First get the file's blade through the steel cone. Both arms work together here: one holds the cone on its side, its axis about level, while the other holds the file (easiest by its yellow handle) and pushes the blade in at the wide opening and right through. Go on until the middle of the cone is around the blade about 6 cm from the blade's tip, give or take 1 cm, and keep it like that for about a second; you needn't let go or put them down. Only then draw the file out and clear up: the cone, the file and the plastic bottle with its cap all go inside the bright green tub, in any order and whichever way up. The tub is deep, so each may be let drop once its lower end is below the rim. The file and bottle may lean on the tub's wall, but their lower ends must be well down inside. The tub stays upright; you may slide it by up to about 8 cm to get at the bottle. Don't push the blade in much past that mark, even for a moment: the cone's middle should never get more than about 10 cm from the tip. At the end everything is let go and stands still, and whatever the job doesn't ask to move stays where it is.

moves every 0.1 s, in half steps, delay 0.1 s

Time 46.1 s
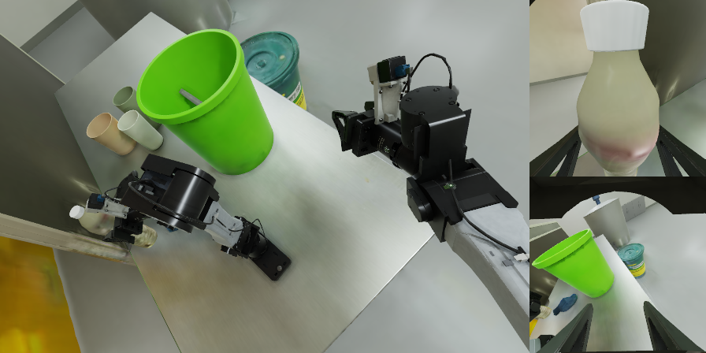C557 R505610341452525584585537538069 L337634310403511478478502597091

L491466500505496509500
L491466500504496511500
L491466500505496512500
L491466500505496512500
L491468500505496509500
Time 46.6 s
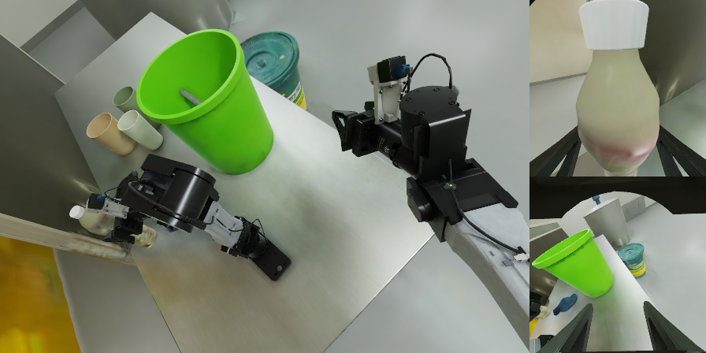C557 R505610341452525584585537538069 L337634310403511478478502597091

L491468500505496509500
L491466500505496509500
L491466500505496509460
L491466500505496512460
L491464500505496512480
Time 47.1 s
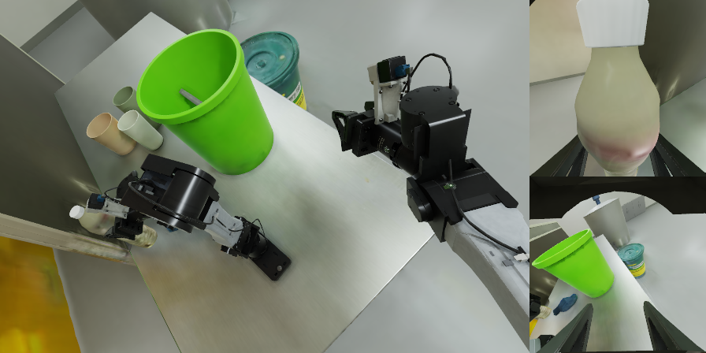C557 R505610341452525584585537538069 L337634310403512478478503597065

L491466500505496512486
L491466500505496512486
L491466500505496512486
L493462501505498509490
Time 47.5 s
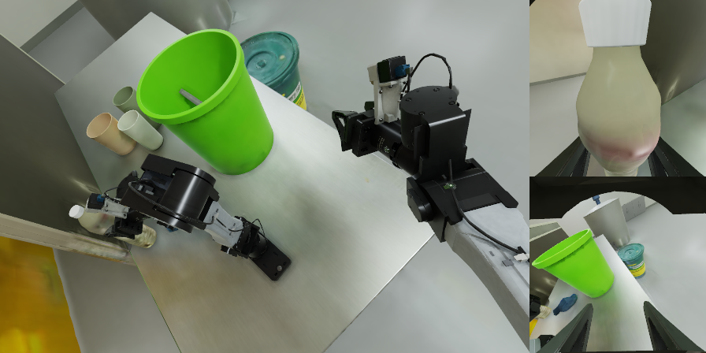C557 R505610341452525584585537538069 L337634310403511478478502597064

L495458502505498509490
L500428509508498515490
L506400516511498519490
L511358532519504529490
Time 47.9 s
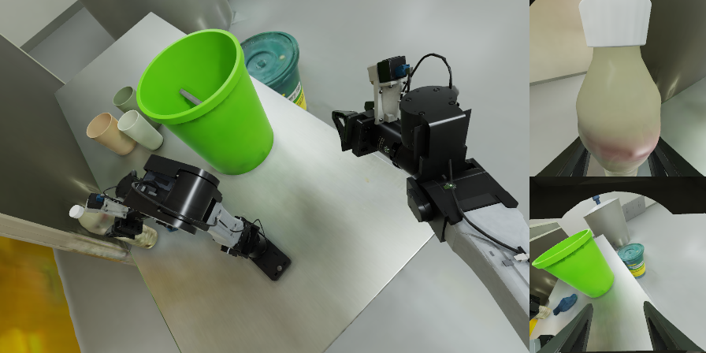C557 R505610341452525584585537538069 L338632310403513478478504598064

L515326547528508538490
L522312560538512545490
L528310565544514546490
L542316565549516542490
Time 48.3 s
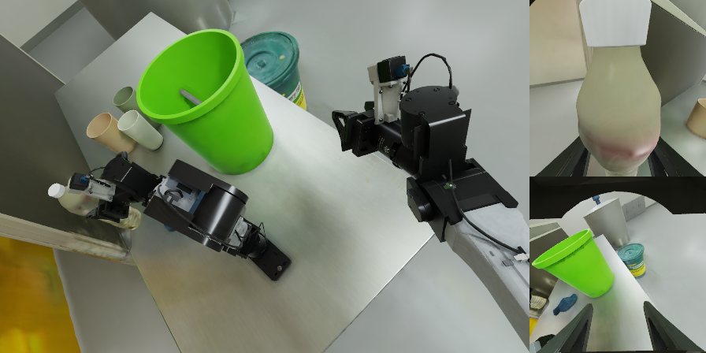C557 R505610341452525584585537538069 L341609320401498489489489599064

L550318562552518539490
L564318556556522536490
L572322553558526533490
L585328548558530526490
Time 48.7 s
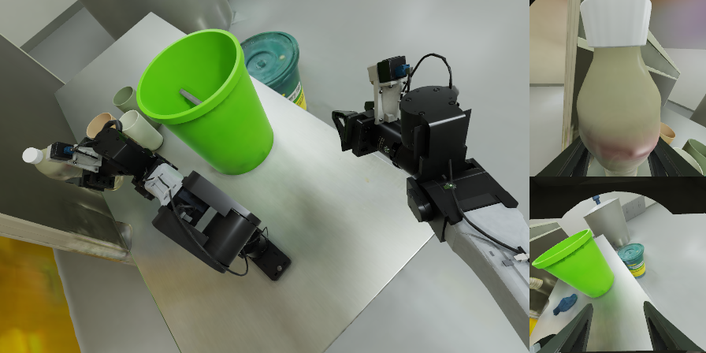C557 R505610341452525584585537538069 L349586332401484502507469595064

L592332545558532522490
L601340543556536517490
L607346541556540512490
L612366548550546502490
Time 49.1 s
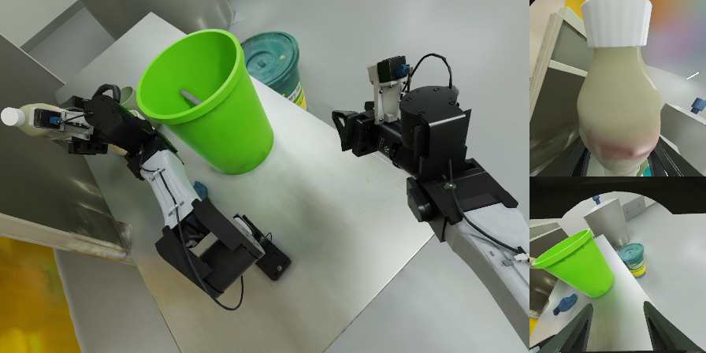C557 R505610341452525584585537538069 L364564343405475519530450582064

L615382552543550494490
L613416564527548486490
L611440570514546480490
L596484576490536480490
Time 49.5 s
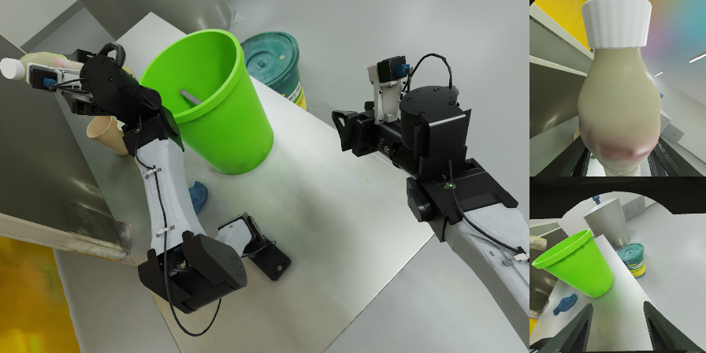C557 R505610341452525584585537538069 L383554358414480546549443566064

L583516581476528481490
L566550575460516487490
L555566565450510493490
L538574545444502501490
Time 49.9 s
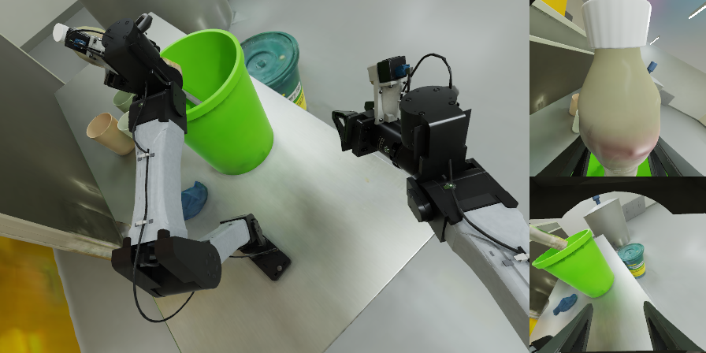C557 R505610341452525584585537538069 L396568376422506563557462573064

L526576533441496507490
L514560516447494512490
L506544505455492516490
L500510496473492514490
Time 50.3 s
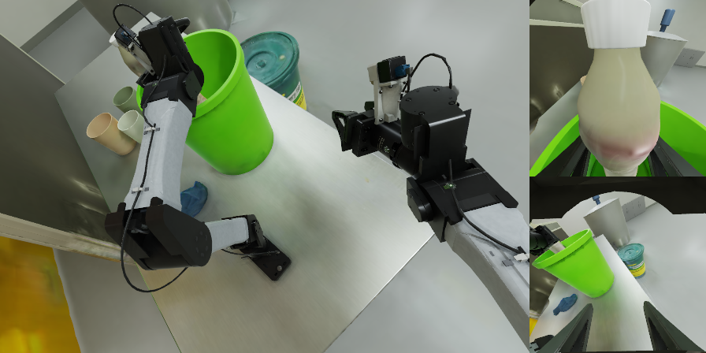C557 R505610341452525584585537538069 L400588383423528558559496581064

L499486493488492512490
L498466490503492508490
L500458491508494506490
L500458491511494505490
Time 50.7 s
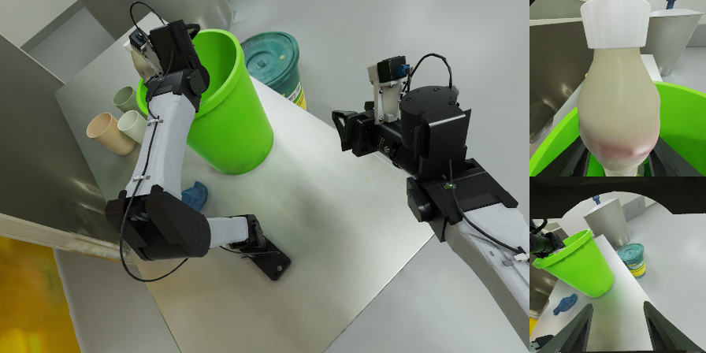C557 R505610341452525584585537538069 L400592383422532554559505581064

L500458491511494505490
L500458491511494505490
L500458491511494505490
L500458491511494505490
L500458491511494505490
L500458491511494505490
L499464493510494503490
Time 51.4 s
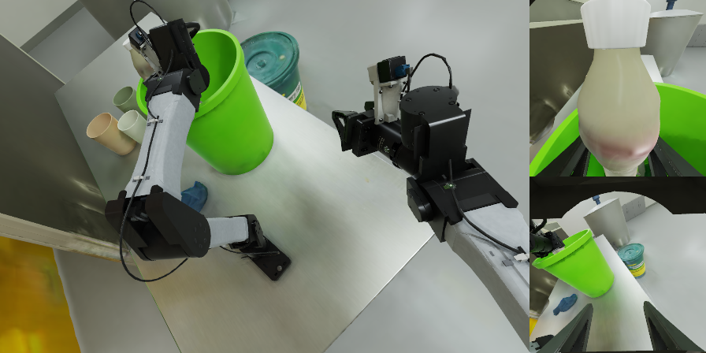C557 R505610341452525584585537538069 L400590383421530554558505581064

L499474493508496502490
L500482496506496501490
L502486496
L502486496
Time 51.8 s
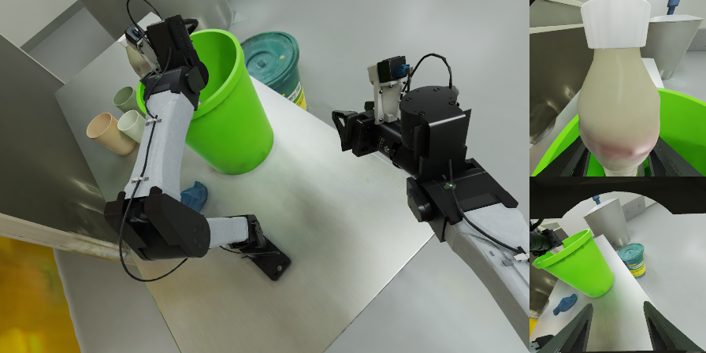C557 R505610341452525584585537538069 L400588383421529554557505582064

L502486496
L501488498
L501488498
L501488498
L501488498
L501488498
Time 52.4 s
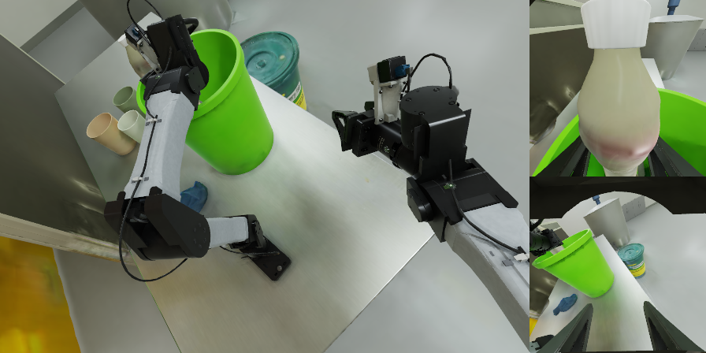C557 R505610341452525584585537538069 L400588383420528553557505582064

L501490498
L501494498
hold
hold
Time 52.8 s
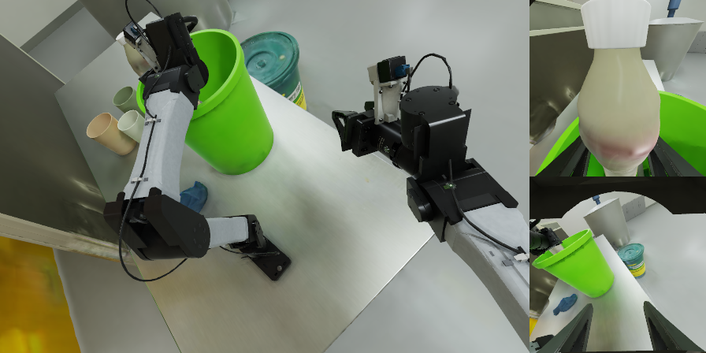C557 R505610341452525584585537538069 L400587382420527553556504583064

hold
hold
hold
L500500500500502500529
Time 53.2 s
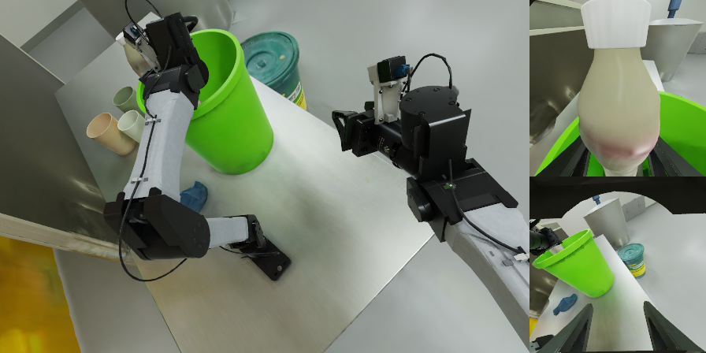C557 R505610341452525584585537538069 L400587382420527553556503583064

L500500500500502500529
L500500500500502500518
hold
hold
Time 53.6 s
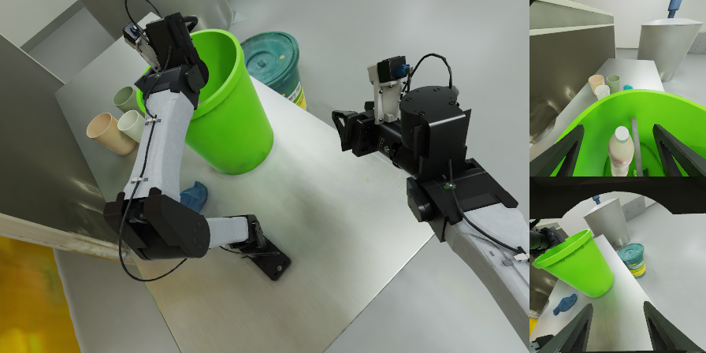C557 R505610341452525584585537538069 L400587382420527553556503583091

hold
L498498499
hold
L494490495
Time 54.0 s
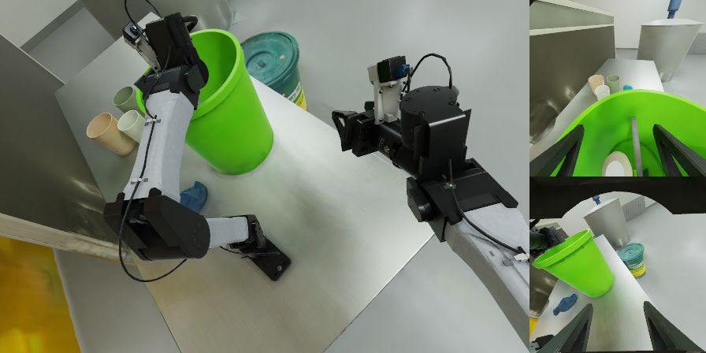C557 R505610341452525584585537538069 L400587382420527554556503583091

L487482491500506500500
L461464474504508495500
L439452461506508492500
L423452449514506485500
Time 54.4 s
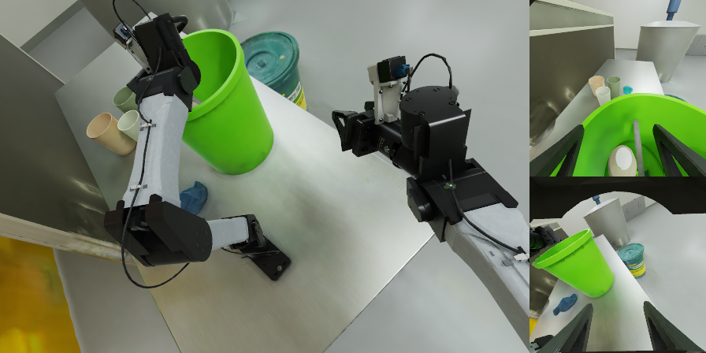C557 R505610341452525584585537538069 L394582378421528554556499583091

L417460446520508477500
L431480455519508474500
L447490467522510473500
L474500489518512477500
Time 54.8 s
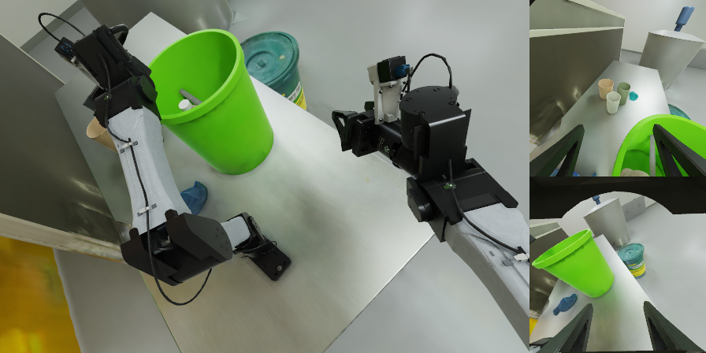C557 R505610341452525584585537538069 L378575366421529554551485584091

L489504499513512482500
L501504507508512488500
L502502505504508493500
L503500504503504495500
